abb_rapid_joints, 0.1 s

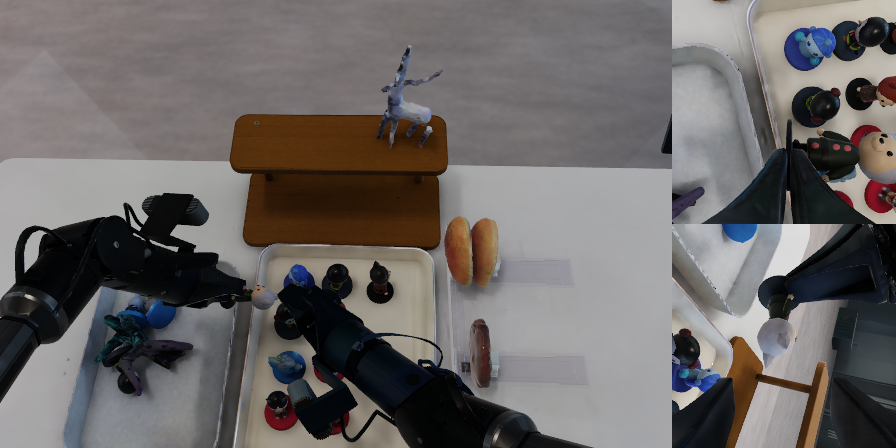R joints 52 102 -55 16 -21 -105, 319 78 163, 63 68 -38, 23 30 92, 50. L joints -10 93 -66 -23 50 14, 354 183 139, 26 -35 -90, -23 -93 30, 2. Camera 5 -12 866, 52 7 -85, 6 -100 -4
T_ROB_R: MoveAbsJ [52.2,102.0,-54.6,16.2,-21.3,-105.5], vmax, fine, tool0;
T_ROB_R: g_MoveTo 49.9;
T_ROB_L: MoveAbsJ [-9.5,93.1,-66.1,-23.5,50.1,14.4], vmax, fine, tool0;
T_ROB_L: g_MoveTo 2.4;

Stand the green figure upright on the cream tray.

T_ROB_R: MoveAbsJ [51.9,102.7,-55.1,15.8,-21.9,-104.9], vmax, fine, tool0;
T_ROB_R: g_MoveTo 51.0;
T_ROB_L: MoveAbsJ [-10.3,93.4,-67.6,-25.4,49.7,12.0], vmax, fine, tool0;
T_ROB_L: g_MoveTo 0.0;
